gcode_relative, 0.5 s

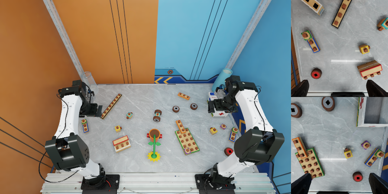R 321 -355 207, 19 0 -98, 1 -100 0, 94. L 298 368 204, 18 0 -98, 1 -100 0, 94. Camera -135 58 871, 65 1 -76, 0 -100 -1

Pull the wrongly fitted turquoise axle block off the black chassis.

T2 G91 G1 X27.4 Y-42.8 Z-22.6 A0.7 B2.5 C-7.9 S37.1
